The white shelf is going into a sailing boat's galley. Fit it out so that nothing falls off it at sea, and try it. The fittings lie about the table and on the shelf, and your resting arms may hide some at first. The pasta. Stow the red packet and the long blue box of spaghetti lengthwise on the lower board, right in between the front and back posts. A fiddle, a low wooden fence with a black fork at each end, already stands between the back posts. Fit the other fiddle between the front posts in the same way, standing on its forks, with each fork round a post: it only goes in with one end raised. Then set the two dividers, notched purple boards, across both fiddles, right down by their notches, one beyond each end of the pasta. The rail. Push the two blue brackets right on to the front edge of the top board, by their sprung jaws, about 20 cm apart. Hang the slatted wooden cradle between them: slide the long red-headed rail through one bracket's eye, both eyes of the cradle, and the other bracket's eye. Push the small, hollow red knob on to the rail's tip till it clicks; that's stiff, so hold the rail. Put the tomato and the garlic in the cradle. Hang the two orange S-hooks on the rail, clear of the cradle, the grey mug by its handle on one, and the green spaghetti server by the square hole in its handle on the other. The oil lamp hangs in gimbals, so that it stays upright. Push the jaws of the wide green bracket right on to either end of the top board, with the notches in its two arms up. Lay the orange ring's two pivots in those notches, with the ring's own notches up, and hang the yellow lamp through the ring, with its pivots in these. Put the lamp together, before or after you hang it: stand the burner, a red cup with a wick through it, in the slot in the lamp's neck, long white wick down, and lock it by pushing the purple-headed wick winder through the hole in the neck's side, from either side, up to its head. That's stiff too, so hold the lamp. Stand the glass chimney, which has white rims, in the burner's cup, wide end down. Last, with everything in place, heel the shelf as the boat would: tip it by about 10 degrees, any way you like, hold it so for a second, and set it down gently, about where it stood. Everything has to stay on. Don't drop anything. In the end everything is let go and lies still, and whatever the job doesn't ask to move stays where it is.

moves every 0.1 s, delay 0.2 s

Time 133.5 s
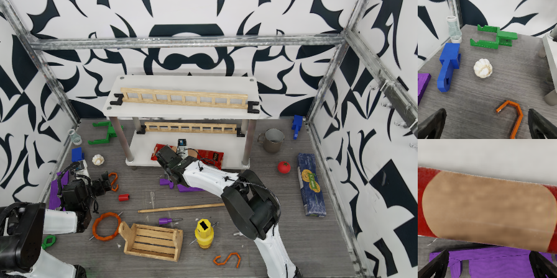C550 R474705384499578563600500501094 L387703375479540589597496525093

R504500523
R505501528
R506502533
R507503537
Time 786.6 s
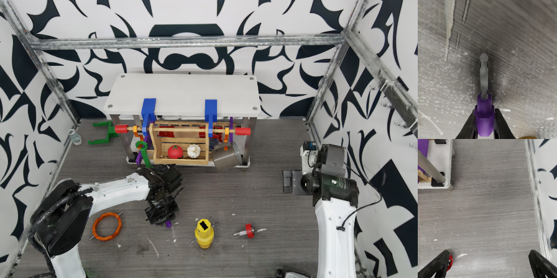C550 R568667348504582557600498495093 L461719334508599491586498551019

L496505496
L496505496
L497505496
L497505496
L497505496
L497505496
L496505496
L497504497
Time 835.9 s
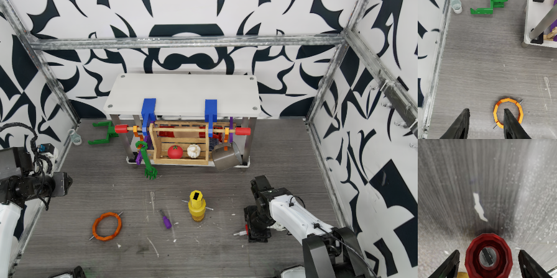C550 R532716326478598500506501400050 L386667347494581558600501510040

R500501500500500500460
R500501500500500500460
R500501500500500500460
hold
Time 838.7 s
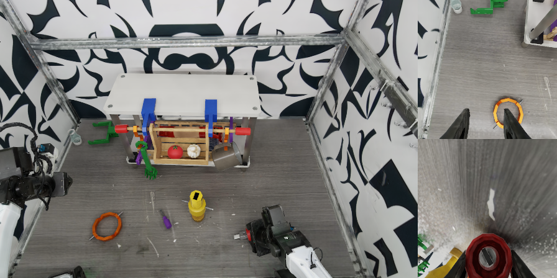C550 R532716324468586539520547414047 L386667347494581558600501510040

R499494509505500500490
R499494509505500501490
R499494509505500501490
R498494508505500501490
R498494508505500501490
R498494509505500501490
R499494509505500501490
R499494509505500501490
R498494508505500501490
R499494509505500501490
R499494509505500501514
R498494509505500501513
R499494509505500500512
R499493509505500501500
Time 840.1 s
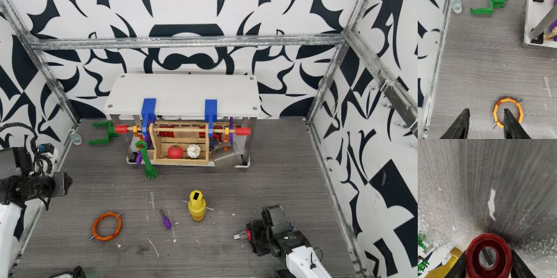C550 R532716324468586539521547414058 L386667347494581558600501510040

R498493510505500501500
R498493510505500501500
R498493510505500501500
R498492510505500501500
R498492510506500501500
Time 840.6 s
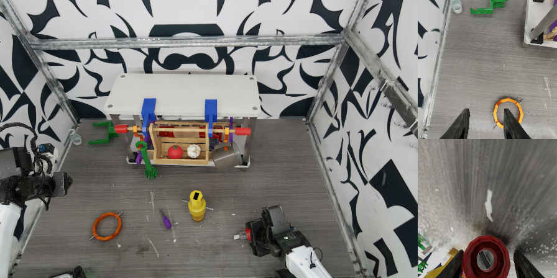C550 R532717324468587539521546414058 L386667347494581558600501510040

R498492510506500501500
R498492510506500501500
R498492510505500501500
R498492510505500501500
R498493509505500501500
R498492510505500501500
R498492510505500501500
R498492509505500501500
R498492509505500501500
R498492509505500501500
R498493509505500501500
R498493509505500501500
R498493509505500501500
R498493509505500501500
R504484499501500500508
R510475488497501500508
R510475489490502499500
R505481492483502499500
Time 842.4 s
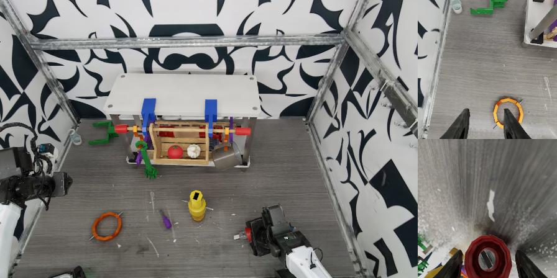C550 R533715324469586540520547414066 L386667347494581558600501510040

R501493492476502498500
R500497493475504498500
R500493496477505499500
R500490499478506500500
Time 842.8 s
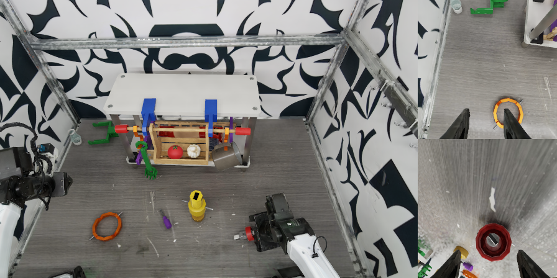C550 R535711323472593524519530406066 L386667347494581558600501510040

R500490498478507500500
R500492496477507499500
R500494494478507499500
R500496493478507499500
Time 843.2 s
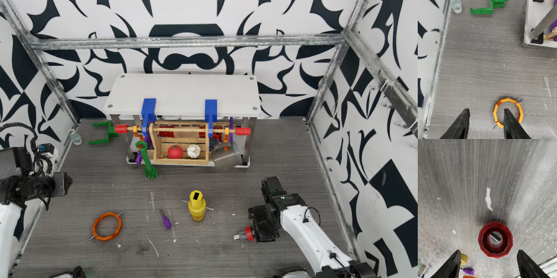C550 R535709326475597507515511402066 L386667347494581558600501510040

R501497492478507499500
R500497492478507499500
R500497492478507499500
R500496492478507499500
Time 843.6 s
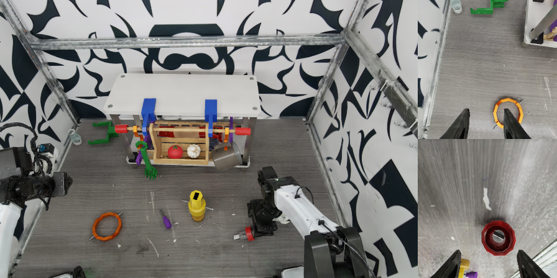C550 R535709328476597491511493401066 L386667347494581558600501510040

R500496491478508499500
R500495490477508499500
R500494489477508499500
R500494488476507498500
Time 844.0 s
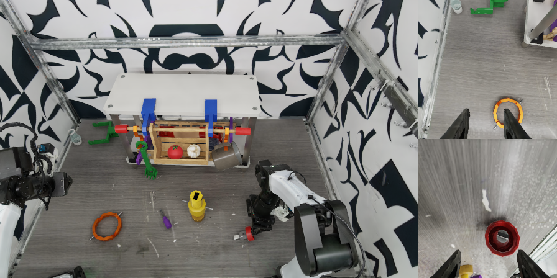C550 R534710330477594477506478403066 L386667347494581558600501510040

R500493487480506499500
R501492485485505499500
R501491483488504500500
R501491484490504500500
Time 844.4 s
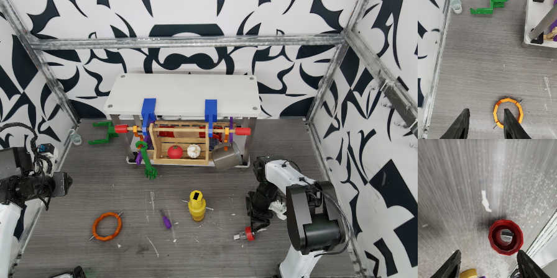C550 R534711331477591466503466406066 L386667347494581558600501510040

R501491486491504500500
R501492486491503499500
R501492486491503499500
R500492487491503499500
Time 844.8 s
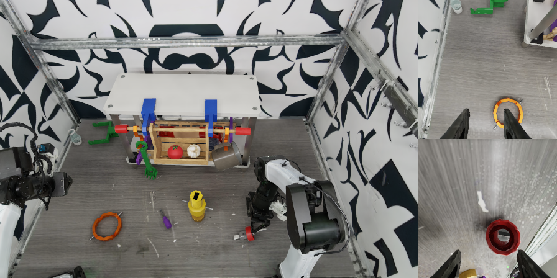C550 R534711330476591465502465407066 L386667347494581558600501510040

R500492487491503499500
R500492487491503499500
R500492487492503500500
R500492487492503500500
R501493488492502500500
R501493488493502500500
R501493489493502500500
R501494490493502500500
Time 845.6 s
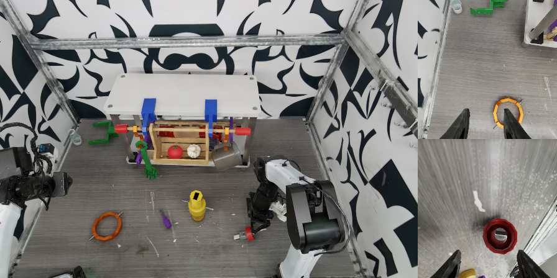C550 R534710330476590464501463407066 L386667347494581558600501510040

R501494490493502500500
R501494490494502500500
R501494490494502500500
R501494490493502500500
R501494490493502500500
R501494490494502500500
R501495490493502500500
R501495490493502500500
R499497488494502500500
R498499486494503499500
R497501485494503499500
R496503484495504500500
R496502486496503500500
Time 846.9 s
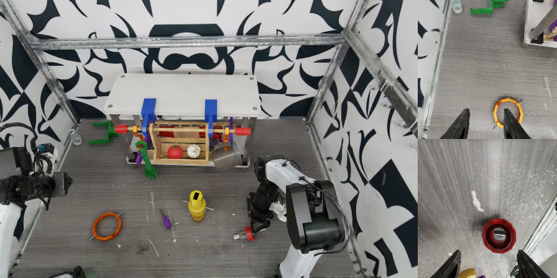C550 R534711329476590463500462408066 L386667347494581558600501510040

R496500489497503500500
R497497492497502500500
R498496492
R499495491497500500500
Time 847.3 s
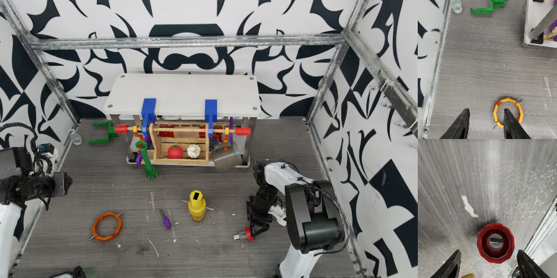C550 R534712327476589463498461408066 L386667347494581558600501510040

R500495491
R500495491
R499495491
R499495491
R500495491
R500495491
R500495491
R500495491
R499495491
R500495491
R500496491
R500497491497500500500
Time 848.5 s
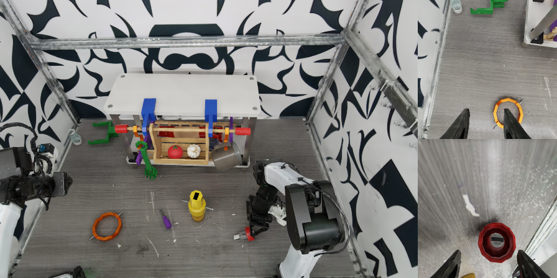C550 R533712327476590463498462408066 L386667347494581558600501510040

R500497492497500500500
R500497492497500500500
R500497493497500500500
R500497493497500500500
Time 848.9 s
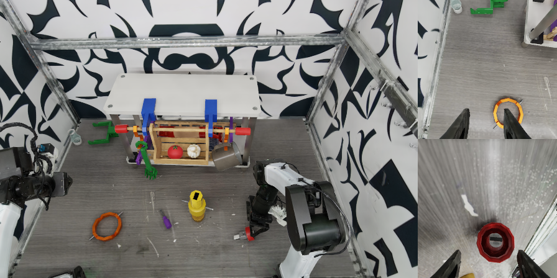C550 R534712327476590463498461408066 L386667347494581558600501510040

R500497493497500500500
R500497493497500500500
R500497493497500500500
R500497493
R499497495
R499498496
R499499498
hold
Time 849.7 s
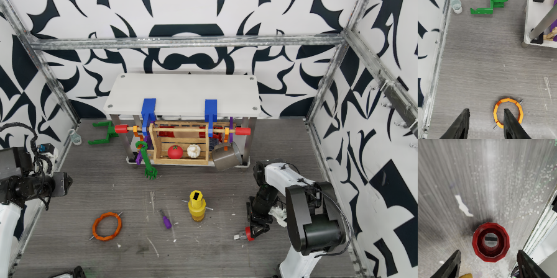C550 R533711326476589461498460409066 L386667347494581558600501510040

hold
R499501499
R498502500
R497506498
R496510497499501500500
R496511497
R496512501
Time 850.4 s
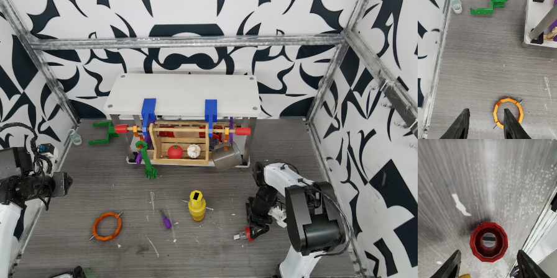C550 R533712324476588460499458409066 L386667347494581558600501510040

R496512502
R496513502
R497513502
R499509502
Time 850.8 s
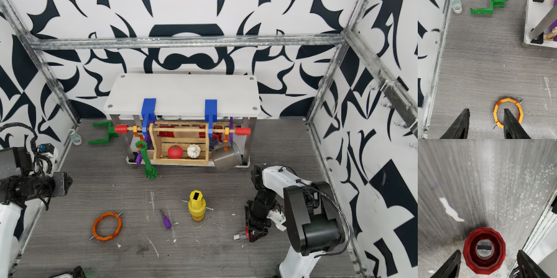C550 R532714323476588459499458409066 L386667347494581558600501510040

R500506503
R500504503
R500504503
R500504503
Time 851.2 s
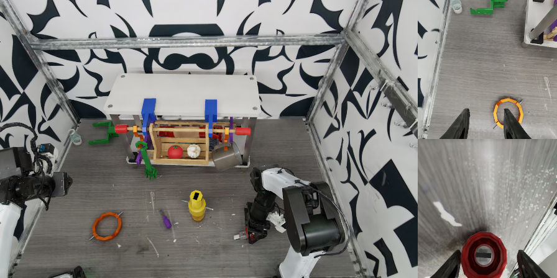C550 R532715322476588460499458409066 L386667347494581558600501510040

R500504504
R500504504
R500504504
R500504504
R500504504
R500504504
R500503503
R500503502
R500502501
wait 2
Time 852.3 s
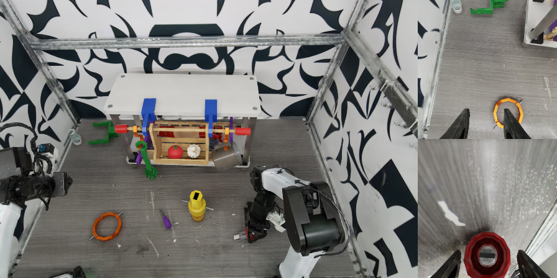C550 R532716323475589461498459409066 L386667347494581558600501510040

hold
hold
hold
hold
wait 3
